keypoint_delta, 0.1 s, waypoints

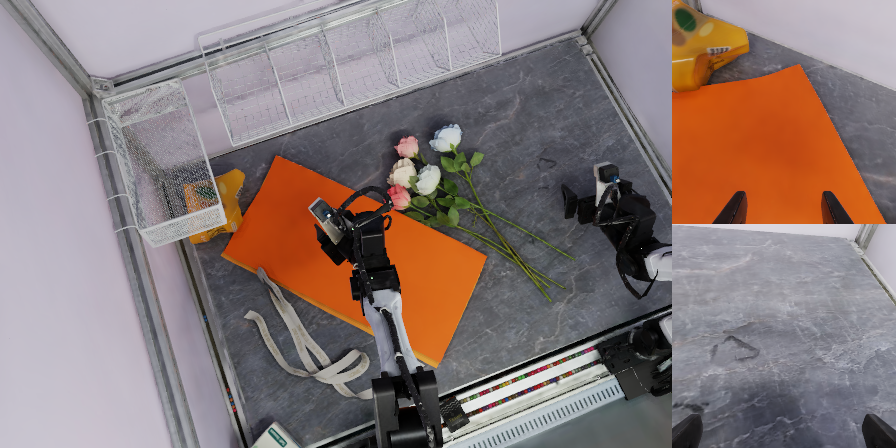R 584 1177 448, -15 46 88, 97 -11 22, 95. L -16 1096 333, -50 56 66, 73 -14 67, 45. Camera 1231, 0 96 29, 100 0 0

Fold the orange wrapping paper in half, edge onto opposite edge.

R500500500 L511499535488534465515530469
